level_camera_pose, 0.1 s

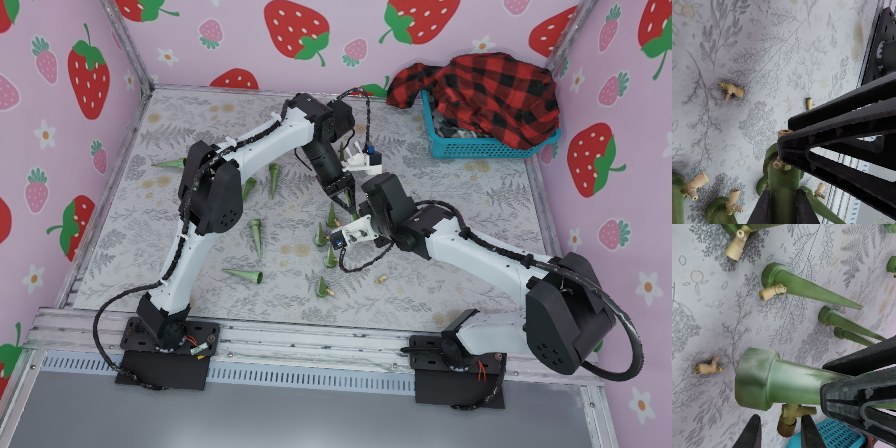R 91 761 451, -24 77 59, -40 -63 66, 22. L 50 749 466, 47 75 -46, 23 -61 -76, 15. Camera 876, 2 87 49, 100 -2 0
R523690363476577559460437566022 L513687366547575454523439424015

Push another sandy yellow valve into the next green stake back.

R525685360475576560461435566023 L513687366547575454523440424000
